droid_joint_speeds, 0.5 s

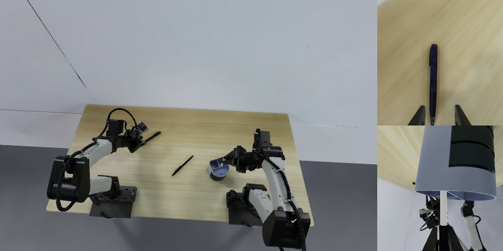R joints -2 51 36 -65 -51 96, 140 -182 148, 12 78 -62, -99 9 -8, 13. L joints -3 72 26 -13 29 38, 260 215 53, 43 -51 -75, -76 -65 1, 34. Camera -175 -37 979, 50 2 -86, 5 -100 1

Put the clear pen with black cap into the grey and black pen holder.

[0.01, 0.02, -0.09, 0.10, 0.00, 0.02, 1.00, 0.00, 0.00, 0.00, 0.00, 0.00, 0.00, 0.64]
